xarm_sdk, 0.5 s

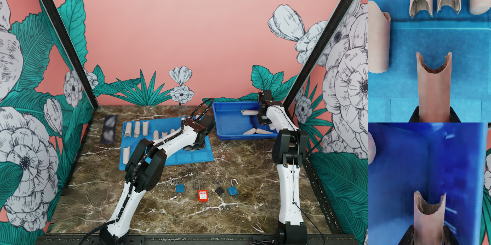R 592 -422 41, 33 -50 -80, -2 -85 53, 28. L 417 17 63, 38 7 -92, 11 -99 -3, 26. Camera -119 64 891, 64 -1 -77, -1 -100 1
right.set_servo_cartesian([592.4, -421.7, 40.7, 146.4, -16.9, 9.8])
right.set_gripper_position(249)
left.set_servo_cartesian([417.3, 16.8, 62.5, -178.4, -22.6, 5.8])
left.set_gripper_position(232)

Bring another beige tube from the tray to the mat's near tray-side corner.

right.set_servo_cartesian([591.7, -390.6, 120.2, 148.7, -22.4, 10.5])
right.set_gripper_position(67)
left.set_servo_cartesian([419.3, 54.1, 98.5, -178.1, -25.6, 5.7])
left.set_gripper_position(71)
